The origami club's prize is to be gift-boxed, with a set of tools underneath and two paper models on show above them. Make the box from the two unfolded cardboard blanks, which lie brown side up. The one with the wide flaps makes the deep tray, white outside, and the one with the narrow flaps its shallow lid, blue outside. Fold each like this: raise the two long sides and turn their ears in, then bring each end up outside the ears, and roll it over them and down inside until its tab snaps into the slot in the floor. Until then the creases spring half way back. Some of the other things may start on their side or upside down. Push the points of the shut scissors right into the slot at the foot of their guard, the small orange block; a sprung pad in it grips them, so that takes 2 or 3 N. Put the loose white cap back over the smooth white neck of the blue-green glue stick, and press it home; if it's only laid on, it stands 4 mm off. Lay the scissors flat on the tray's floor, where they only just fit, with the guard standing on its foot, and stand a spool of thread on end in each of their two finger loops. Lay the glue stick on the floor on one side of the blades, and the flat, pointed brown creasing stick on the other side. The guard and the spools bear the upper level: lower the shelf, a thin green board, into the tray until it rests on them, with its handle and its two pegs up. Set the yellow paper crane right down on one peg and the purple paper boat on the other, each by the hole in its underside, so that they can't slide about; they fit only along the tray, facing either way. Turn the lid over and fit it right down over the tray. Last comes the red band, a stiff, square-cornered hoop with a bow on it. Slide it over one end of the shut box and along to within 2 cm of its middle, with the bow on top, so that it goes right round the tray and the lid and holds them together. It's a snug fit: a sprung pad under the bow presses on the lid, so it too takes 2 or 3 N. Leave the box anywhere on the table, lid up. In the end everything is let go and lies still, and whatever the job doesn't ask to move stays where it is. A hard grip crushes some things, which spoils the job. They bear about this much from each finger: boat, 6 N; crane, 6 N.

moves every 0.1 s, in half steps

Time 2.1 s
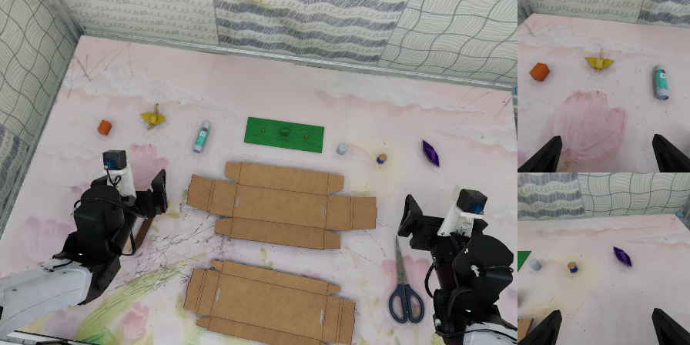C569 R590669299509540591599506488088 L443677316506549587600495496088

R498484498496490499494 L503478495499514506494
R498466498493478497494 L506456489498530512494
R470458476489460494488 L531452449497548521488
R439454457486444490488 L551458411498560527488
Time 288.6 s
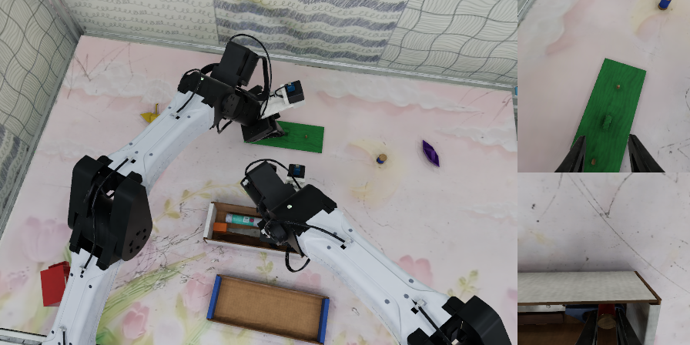C569 R520682286506598516599497486017 L516678346562577513520501402042

R490494514519500505500
R488492514519500505500 L497502496
R488490514519500505500
R488492514519500503500
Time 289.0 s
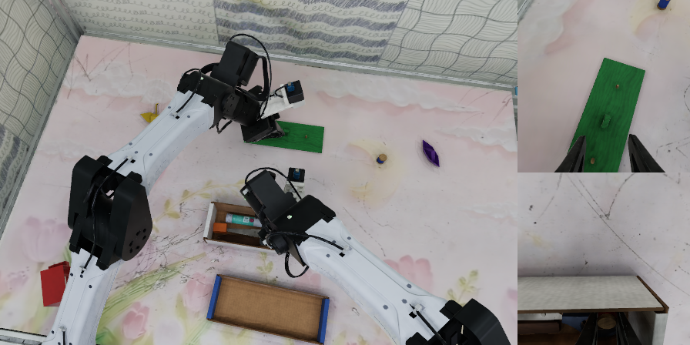C569 R520684287506597522599497486017 L516678345562577512520500402042

R488494514515500504500
R490492512513500504500
R491490507509500505500
R491486505507500503500
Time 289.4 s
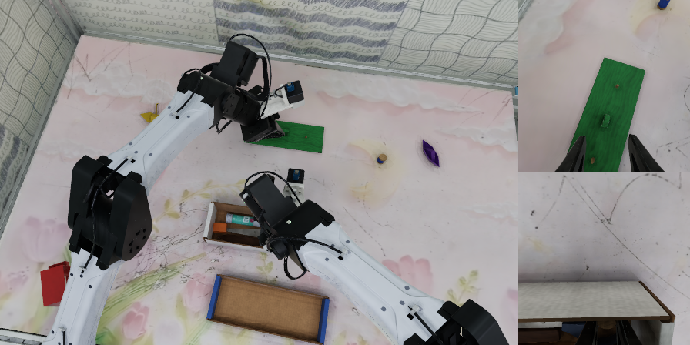C569 R520685288506597525599498485017 L516679345562577512520500402042

R491484505507500503500
R491484505507498503500
R491484505505498503500
R495484505
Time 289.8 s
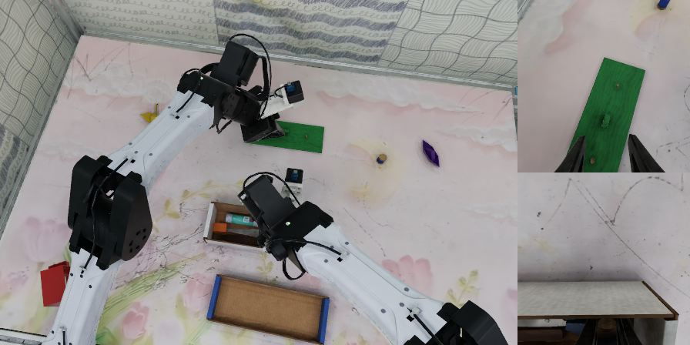C569 R519685288505596527599499485017 L516679345562577512520500402042

R497486505
R498492502
R498496502
hold
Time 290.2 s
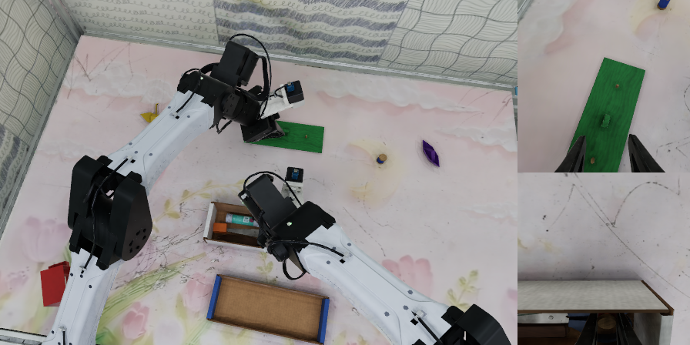C569 R519684288505596527599500485017 L516679345562577512520500402042

hold
R499502504
R499506504
R498508502
R498510498
R497512496
R499514492
R501518492488500502500
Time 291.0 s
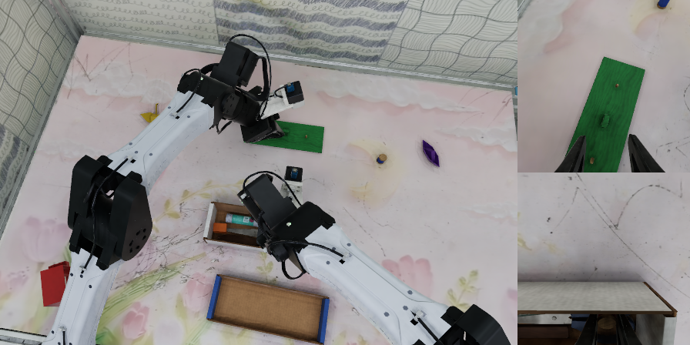C569 R518683289504596528599500486017 L516679345562578512520500402042

R503520493476500502500
R504520497466500503500
R504528497458498504500
R514538484462498500500
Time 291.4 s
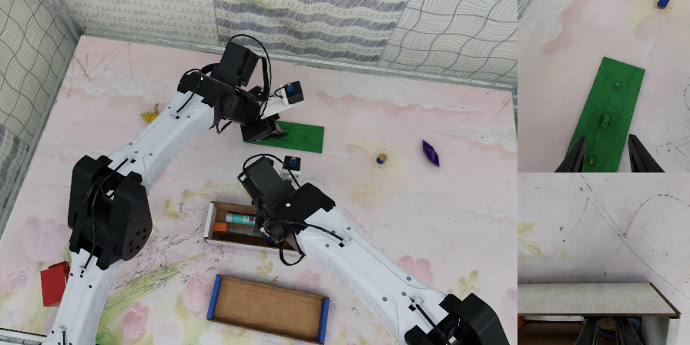C569 R516681292500598521599503485017 L516679345562578512520500402042

R514542472469496497500
R511536468477496495500
R507532477481498497500
R505530481484498498500
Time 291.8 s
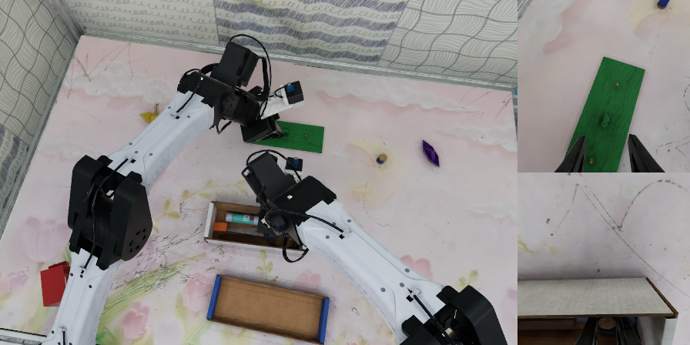C569 R517683290501599515599502485017 L516679345562578512520500402042

R504530483486498498500
R504526485490498498500
R505516491494500499500
R503512493
